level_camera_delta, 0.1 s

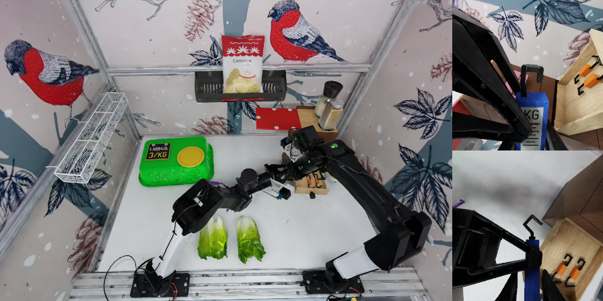R 253 659 468, -8 91 41, 87 -14 48, 26. L 244 680 488, 92 -18 34, 26 94 -21, 25. Camera 884, -1 75 66, 100 1 0

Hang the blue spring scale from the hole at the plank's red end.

R512469483499502499500 L498498502499498498475
